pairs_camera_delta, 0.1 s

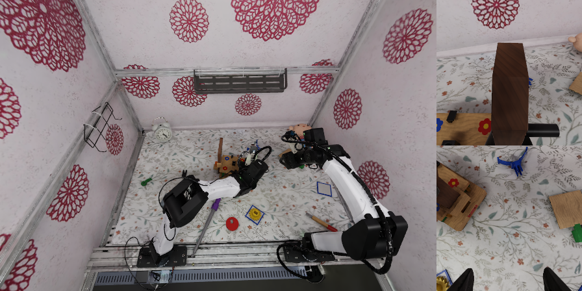R 311 60 810, -22 14 96, 92 -29 25, 60. L 159 62 888, 17 -49 85, 98 15 -11, 14. Camera 891, -1 -64 -77

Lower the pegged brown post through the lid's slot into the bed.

R: position x=+0 y=+0 z=+0 rotation rx=+0.1 ry=+0.0 rz=+0.0 grip=+1 | L: position x=+2 y=-9 z=-9 rotation rx=+1.5 ry=+0.9 rz=-1.4 grip=-14
